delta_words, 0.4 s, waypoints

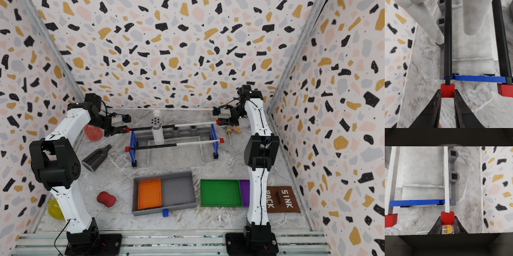R 152 719 645, -59 79 17, -11 -29 95, 22. L -315 711 583, 53 79 31, 12 29 -95, 22. Camera 873, 1 77 64, 100 -1 0

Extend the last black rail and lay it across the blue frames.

R right 2 down 8 tipaway 0 close 22 L right 2 down 12 away 2 tipaway 0 close 21
